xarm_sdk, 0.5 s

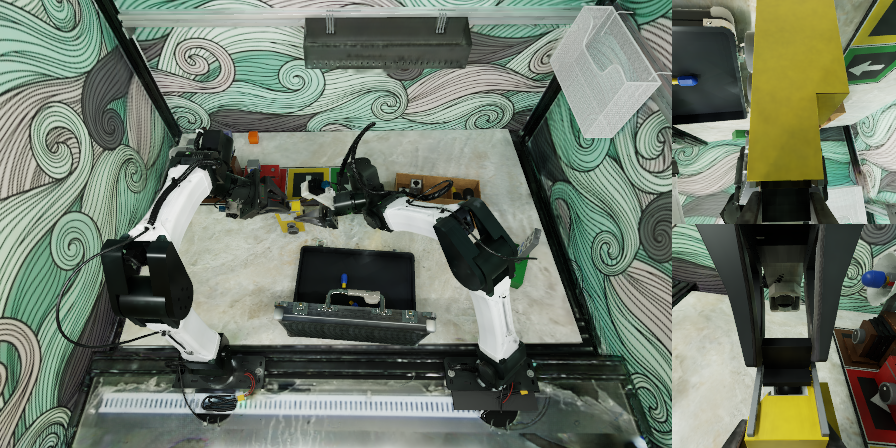R 351 135 150, -5 97 -24, 99 8 12, 34. L 343 171 192, 15 -71 -69, 99 7 14, 25. Camera -136 26 888, 52 2 -85, 1 -100 -2
right.set_servo_cartesian([350.6, 134.7, 149.8, 153.7, -74.6, 119.9])
right.set_gripper_position(321)
left.set_servo_cartesian([343.4, 171.3, 191.5, 168.4, 45.6, 85.6])
left.set_gripper_position(235)

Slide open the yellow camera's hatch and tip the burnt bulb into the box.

right.set_servo_cartesian([350.8, 119.1, 150.9, 153.1, -74.5, 120.4])
right.set_gripper_position(168)
left.set_servo_cartesian([342.5, 188.3, 191.1, 168.9, 45.7, 85.8])
left.set_gripper_position(0)
